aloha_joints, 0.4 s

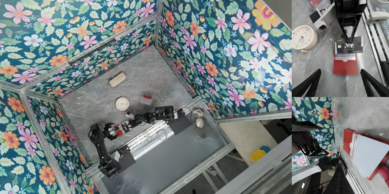R joints 62 108 34 55 -23 83, 153 113 73, 6 95 -31, -5 -31 -95, 1. L joints 3 76 47 -64 39 102, 192 206 108, -2 -63 -78, -99 14 -9, 95. Camera 51 -19 1388, 18 -12 -98, -54 -84 0
[0.045, 1.322, 0.823, -1.119, 0.684, 1.789, 0.99, 1.079, 1.885, 0.593, 0.962, -0.406, 1.444, 0.01]

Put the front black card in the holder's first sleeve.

[0.041, 1.338, 0.802, -1.159, 0.704, 1.787, 1.00, 1.102, 1.983, 0.670, 1.104, -0.330, 1.484, 0.00]
